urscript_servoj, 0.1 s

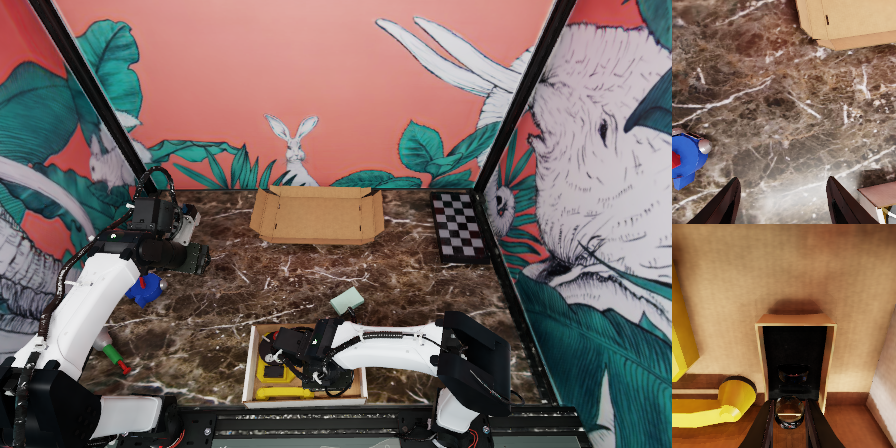R joints 73 93 59 -55 3 72, 93 -45 47, 5 -1 -100, 1 -100 1, 21. L joints -4 77 71 -54 2 5, 330 270 193, 49 -8 -87, -17 -99 -1, 64. Camera -126 -58 870, 64 -1 -77, -1 -100 0
servoj([1.2672, 1.6252, 1.0359, -0.9650, 0.0607, 1.2596]) # right
rq_move(200) # right
servoj([-0.0733, 1.3381, 1.2403, -0.9403, 0.0419, 0.0797]) # left
rq_move(85) # left

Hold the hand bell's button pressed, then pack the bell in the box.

servoj([1.2673, 1.5878, 1.0439, -1.0004, 0.0610, 1.2650]) # right
rq_move(211) # right
rq_move(84) # left
